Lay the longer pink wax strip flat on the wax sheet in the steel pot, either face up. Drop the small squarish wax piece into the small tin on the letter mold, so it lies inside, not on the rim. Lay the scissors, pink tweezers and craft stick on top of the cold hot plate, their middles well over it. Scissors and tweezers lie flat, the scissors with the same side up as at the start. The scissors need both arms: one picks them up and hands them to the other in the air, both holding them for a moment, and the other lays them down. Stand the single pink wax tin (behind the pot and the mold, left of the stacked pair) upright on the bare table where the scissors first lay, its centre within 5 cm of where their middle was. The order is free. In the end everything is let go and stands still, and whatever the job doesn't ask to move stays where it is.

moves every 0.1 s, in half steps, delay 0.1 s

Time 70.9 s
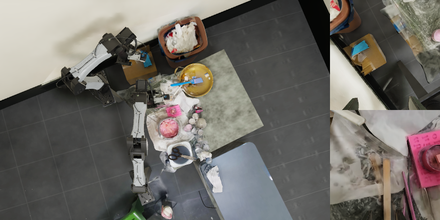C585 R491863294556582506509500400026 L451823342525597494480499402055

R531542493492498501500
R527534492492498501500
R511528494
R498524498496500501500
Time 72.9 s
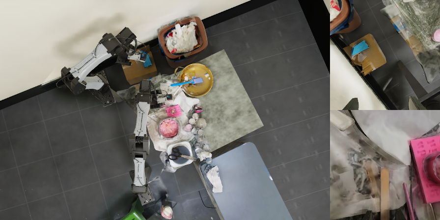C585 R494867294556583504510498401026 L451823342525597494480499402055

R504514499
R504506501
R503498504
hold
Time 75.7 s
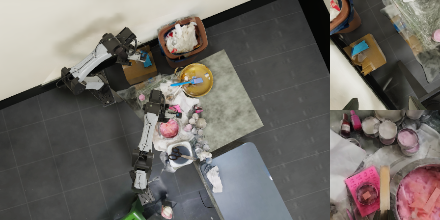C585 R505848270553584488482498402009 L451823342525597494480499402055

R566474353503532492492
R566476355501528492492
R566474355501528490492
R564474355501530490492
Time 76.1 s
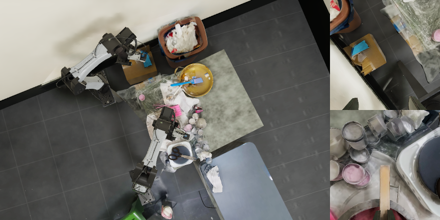C585 R516847241550583477461498408009 L451823342525597494480499402055

R557490375501524490492
R549506394499520490492
R529526435493510495492
R516536467488502500492
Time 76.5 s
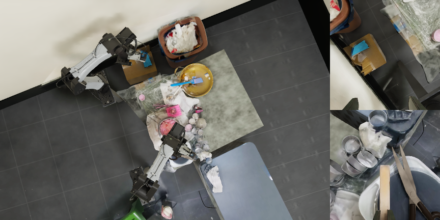C585 R525850221548582470447500415009 L451823342525597494480499402055

R509526491492498499492
R507522493492498499492
R507512493494498499492
R507506495
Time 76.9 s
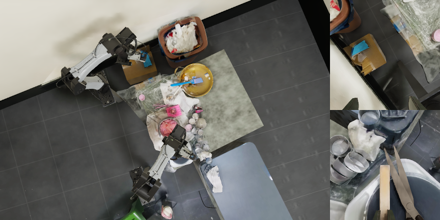C585 R525854219548582468447499415009 L451823342525597494480499402055

R500506502498498500492
R493506509500500502492
R493506509
R495504507
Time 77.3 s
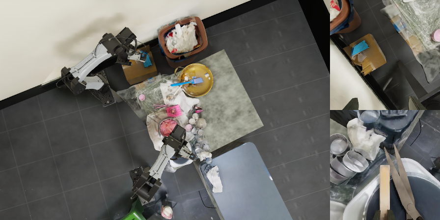C585 R525855219548582469447498415009 L451823342525597494480499402055

R497502507
R497500507
R497500507
R497500507
R497500507
R497500507
R499498506
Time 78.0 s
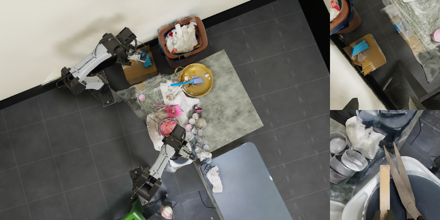C585 R525856219547582469446498416009 L451823342525597494480499402055

R501498506
R503496506
R503496506
R503496504
R503496506
R503496506
R503496504
R503494506
R503494506
R503494506
R503494506
R503494506
R503494506
R503494506
R503494506
R503494506
R503496504
hold
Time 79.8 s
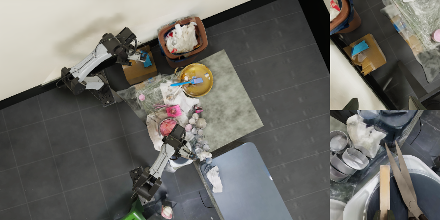C585 R524856220547582469447498415009 L451823342525597494480499402055

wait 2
R500498502502500500514
R500498502502500500511
R500498502502500500508
hold
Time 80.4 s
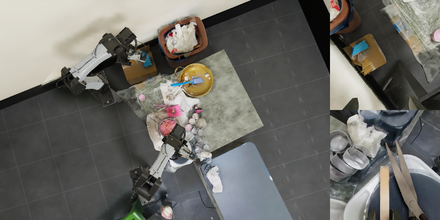C585 R524856220547582469447499415020 L451823342525597494480499402055

hold
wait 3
R507472507506500497500
R512446516513500492500
R516426512511496494500
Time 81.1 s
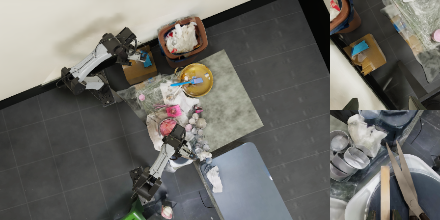C585 R524856220547583469447499415020 L451823342525597494480499402055

R514418498506490499500
R484440541498470512500
R454464587493452525500
R434486629496444529500
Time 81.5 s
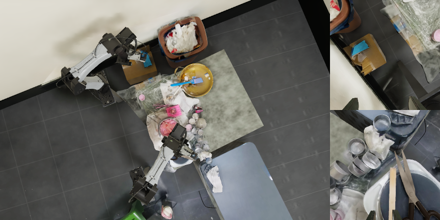C585 R525844223548584474450502413020 L451823342525597494480499402055

R422510645496442529500
R419518641496444527500
R421516639497446525500
R423512638499446520500
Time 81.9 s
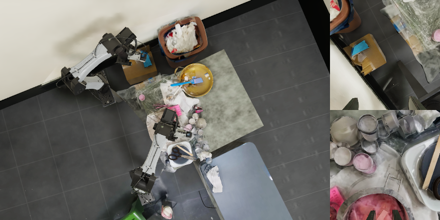C585 R512841249543590490482498402020 L451823342525597494480499402055

R423512636499444518500
R426516630498446516500
R429520623498446514500
R441536607499454510500
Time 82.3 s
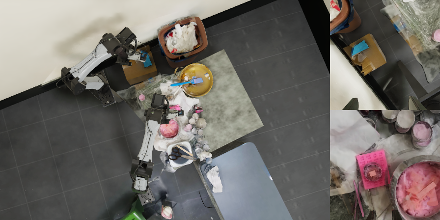C585 R499841273536593504510500400020 L451823342525597494480499402055

R451548594501460508500
R466576547493472507500
R482592513489482506500
R491582491486488504500
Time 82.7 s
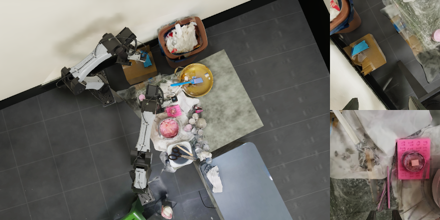C585 R492846287532594512526503404020 L451823342525597494480499402055

R493572483484492502500
R496552486488498504500
R496540488490502503500
R496536488492502503500
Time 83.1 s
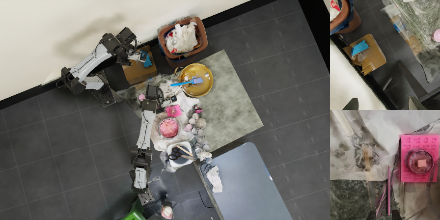C585 R491853287531595511529502404020 L451823342525597494480499402055

R496534488492500503500
R496534488492500503500
R496534488492500503500
R496532488492500501500
R496532488492500501500
R498532488492500501500
R498532488492500501500
R496532486490500501500
R496532486490500501500
R496532488492500501500
R498532488492500501500
R498532488492500501500
R498532488490500501500
R496532488490500501500
R498530488492500501500
R498530488492500501500
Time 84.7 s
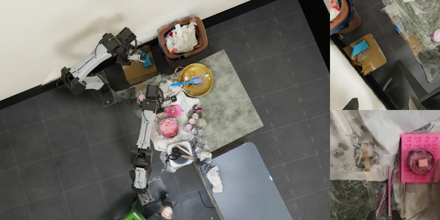C585 R491854287530595511529502404020 L450823342525597494480499402055

R498528488492500501500
R498528488492500501500
R496528488492500501500
R498528488492500501500
R498528488492500501500
R496528488492500501500
R498528488492500501500
R498528488492500501500
R498528488492500501500
R498528488492500501500
R498528488492500501500
R498526488492500501500
R499522492
R499512496
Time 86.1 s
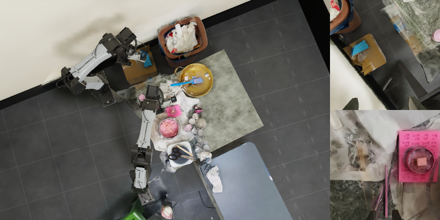C585 R491856286530595509529500404019 L450823342525597494480499402055

R500506498
R498506498
R498506498
R500506498
R500506498
R500506498
R500506498
R500506498
R500506498
R500504500
hold
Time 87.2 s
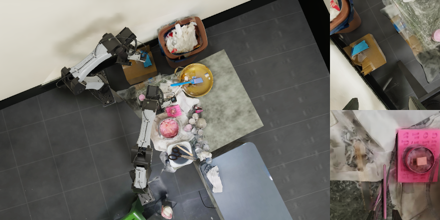C585 R491857286530595507529498404019 L450823342525597494480499402055

hold
hold
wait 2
R510510499
R520520497500498500500
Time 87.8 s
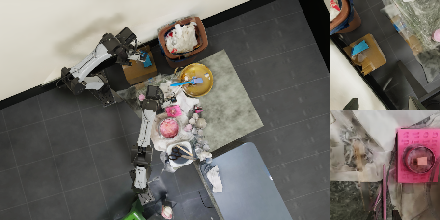C585 R491858286530595507529498404019 L450823342525597494480499402055

R521538495
R519550493
R521552493
R523548491
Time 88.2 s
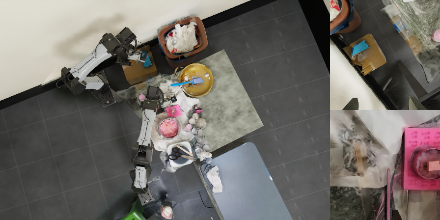C585 R491863287530595509530500405019 L450823342525597494480499402055

R521532491
R517520492
R508510497
R498506500500502502500
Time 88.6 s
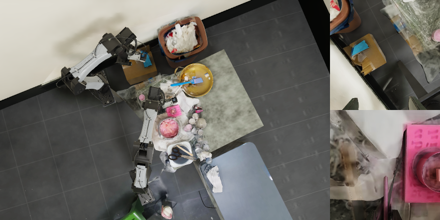C585 R493868286530595508530499405019 L450823342525597494480499402055

R498506498
hold
hold
hold
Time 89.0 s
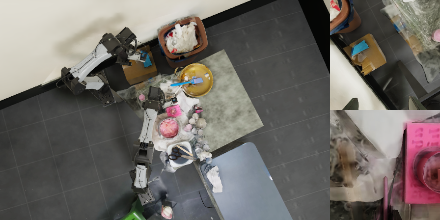C585 R493869286530595508529498404019 L450823342525597494480499402055

hold
hold
hold
hold
hold
R500496502
hold
hold
R502496502
R502496502
hold
R500496502
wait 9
R500496502500500500481
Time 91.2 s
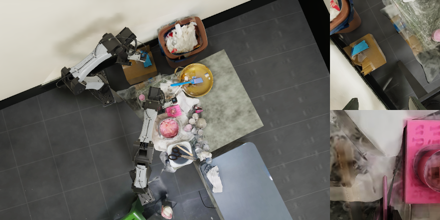C585 R492870286529595508529499404019 L450823342525597494480499402055

R500496502500500500481
R500496502
R501496504
R501496504
R501496504
R501496504
R501496504
R501496504
R501496504
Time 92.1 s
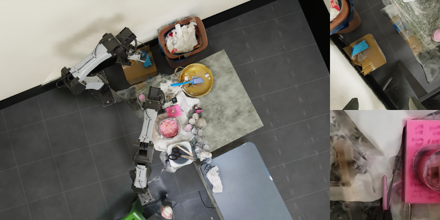C585 R492870286529595507529498404003 L450823342525597494480499402055

R502464516510500499498
R504430526516500498498
R509412521515500494498
R514400514513502490498
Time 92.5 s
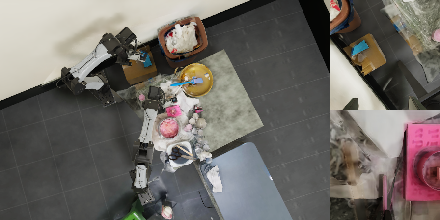C585 R492868287529595508529499404003 L450823342525597494480499402055

R523366493511506490498
R532334481511512490498
R538360442514512496498
R545402405514508498498
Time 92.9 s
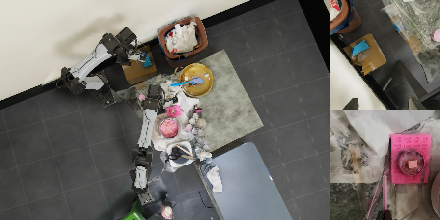C585 R494852284530595506527497404003 L450823342525597494480499402055

R547452360504508499498
R545486348500506500498
R543500348498504500498
R543500346498502500498
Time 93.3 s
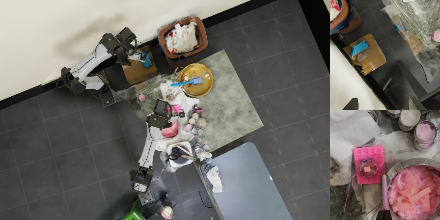C585 R502843264531595508520502402003 L450823342525597494480499402055

R543496348500502500498
R541496351500500498498
R539500351500500498498
R537502351498498498498
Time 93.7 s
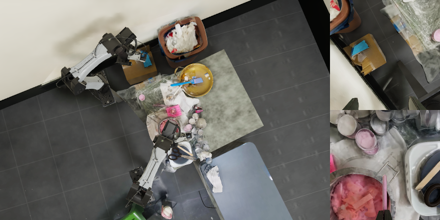C585 R510843238532595506513502401003 L450823342525597494480499402055

R535506352498498498498
R536508355498496498498
R526534383496492499498
R518556413496490501498
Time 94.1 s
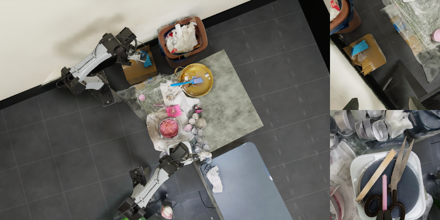C585 R518843214534594505506503400003 L450823342525597494480499402055

R499572450493486507498
R488572473490488512498
R486554490493490509498
R487544492495492507498
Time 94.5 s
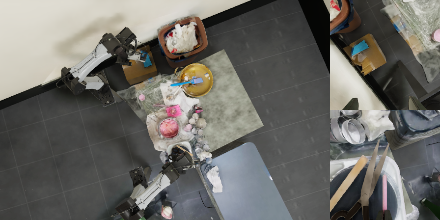C585 R521851206532595503509501400003 L450823342525597494480499402055

R487530492497494505498
R489524492499496504498
R487522496
R484520500
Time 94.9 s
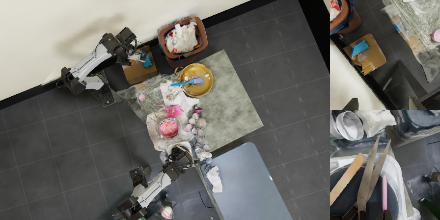C585 R520854206531595503510500400003 L450823342525597494480499402055

R486518498
R487516496
R487516496
R488516498
R488516498
R487516496
R487516496
R488516498
R488516498
R488516498
R488516498
R487516496
R488512498
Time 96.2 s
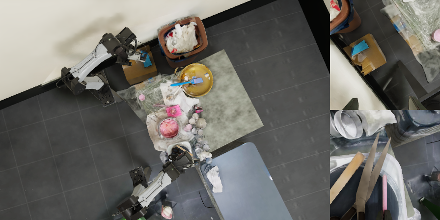C585 R520855206531595503510500401003 L450823342525597494480499402055

R492506499
R494504501
R494504501
R494504501
R496504501
R496504501
R496504501
R496504501
R496504501
R496504501
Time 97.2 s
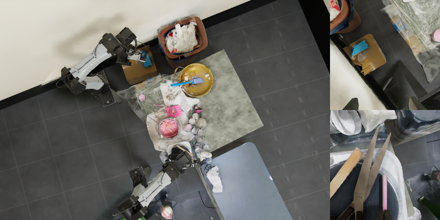C585 R519856205530595502511499401003 L450823342525597494480499402055

hold
hold
hold
hold
R500498500502502500514
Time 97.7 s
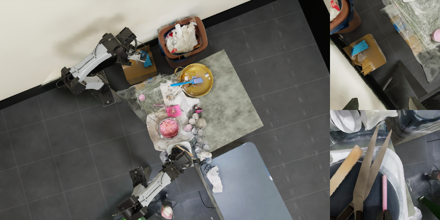C585 R519856206529596503511499401003 L450823342525597494480499402055

R500498500502502500511
R500498500502502500507
hold
hold
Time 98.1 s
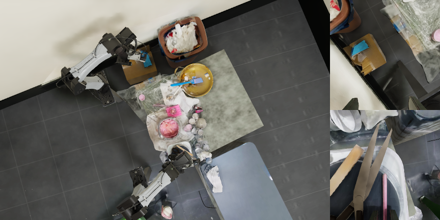C585 R518856206529596503510500401014 L450823342525597494480499402055

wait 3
R509472505505500493500
R518446512508500487500
R516446512505502493500
R514452512500504502500
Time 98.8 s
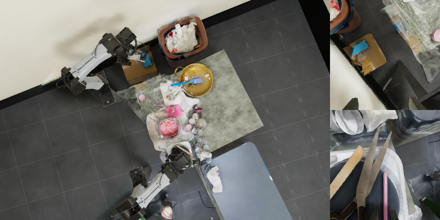C585 R518854206531595504510501401014 L450823342525597494480499402055

R516430524502520516500
R520406538506536525500
R527396549511544523500
R527404549513546518500
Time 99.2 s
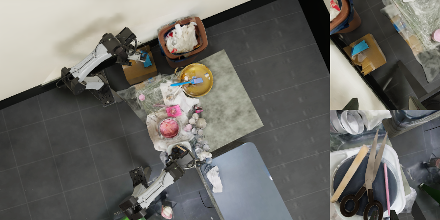C585 R519842208520598499500499400014 L450823342525597494480499402055

R520426538508540517500
R517440534506534513500
R514458524505526509500
R513470520505518505500
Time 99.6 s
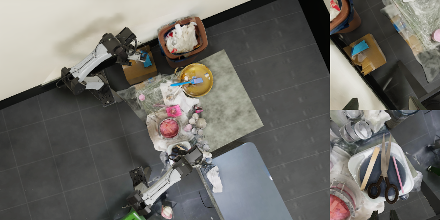C585 R521831212511599499482501402014 L450823342525597494480499402055

R505494509501510506500
R503512504499506506500
R500514500497504505500
R500512498497502505500
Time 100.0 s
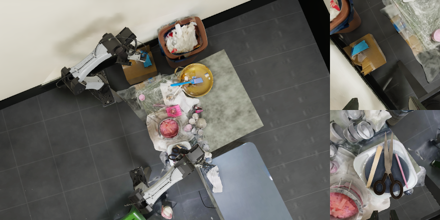C585 R521828214508600500475502403014 L450823342525597494480499402055

R500512498495502505500
R500510498495500505500
R500510498495500505500
R500510498497500505500
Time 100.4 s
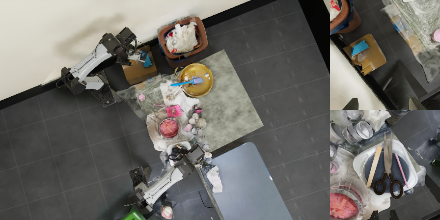C585 R521829214508600500474502403014 L450823342525597494480499402055

R500510498
R500510498497500505500
R500510498497500505500
R500510498495500505500
R500508498
R500504498
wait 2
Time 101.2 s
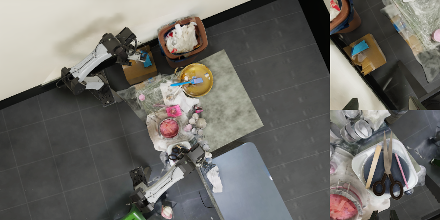C585 R521830214506600499474500403014 L450823342525597494480499402055

hold
hold
R504498499
R504496499
R504496501
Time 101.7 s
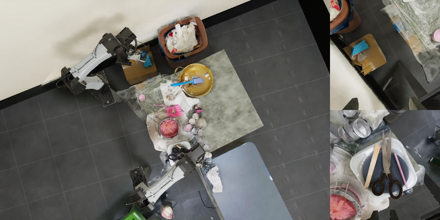C585 R521830214505600498474499403014 L450823342525597494480499402055

R504496499
R504496501
R504496501
R504496499
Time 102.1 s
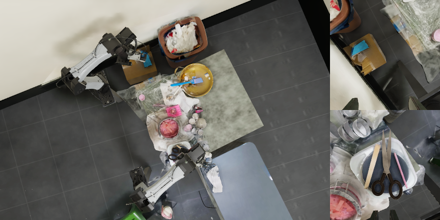C585 R521830214505600498474499403014 L450823342525597494480499402055

R504496499
R504496499
R504496499
R504496499
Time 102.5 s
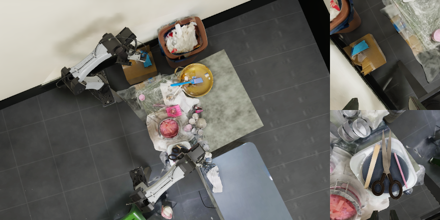C585 R521831214505600498474499403014 L450823342525597494480499402055

R504496499
R504496501
R504496499
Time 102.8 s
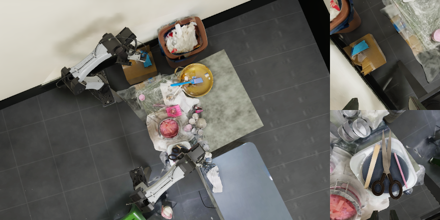C585 R521831214505600498474499403014 L450823342525597494480499402055

done
